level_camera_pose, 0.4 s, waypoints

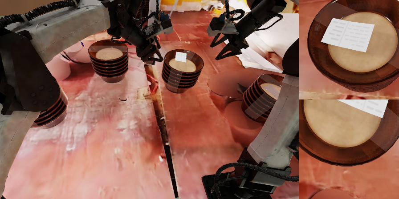R 275 269 473, -43 89 15, -10 -22 97, 64. L 55 287 467, 76 62 20, 12 18 -98, 64. Camera 465, 5 78 63, 100 -7 0
R569567368457589515490478597064 L514572367576562520512518402064

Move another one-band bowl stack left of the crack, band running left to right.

R567569373447583515493478597064 L514571367576561521512518402064
